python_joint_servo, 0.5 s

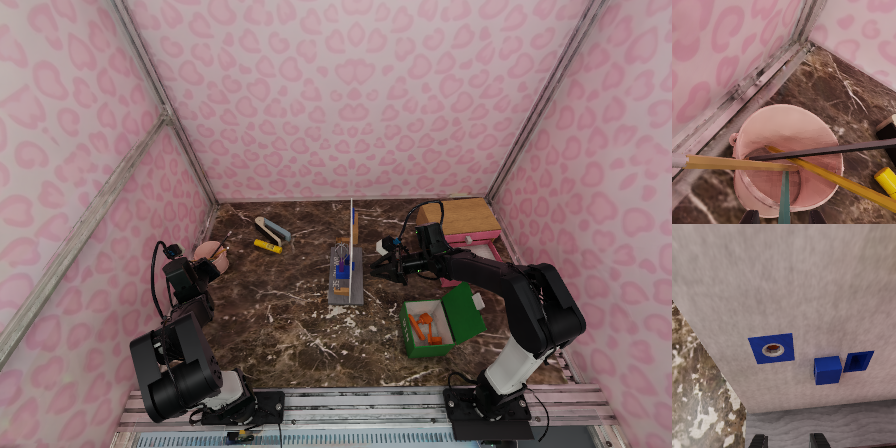R joints 19 99 56 -6 -57 -40, 321 -48 135, 7 91 -41, 99 -12 -9, 22. L joints 29 81 31 23 8 -16, 357 472 132, 84 30 -45, 46 -83 31, 26. Camera -114 59 873, 64 1 -77, -1 -100 -2
right.servo_j([0.330, 1.721, 0.973, -0.106, -0.995, -0.690])
right.gripper.move(0.022)
left.servo_j([0.505, 1.414, 0.544, 0.401, 0.146, -0.273])
left.gripper.move(0.026)

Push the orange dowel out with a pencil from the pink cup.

right.servo_j([0.340, 1.707, 0.958, -0.056, -1.034, -0.727])
left.gripper.move(0.025)
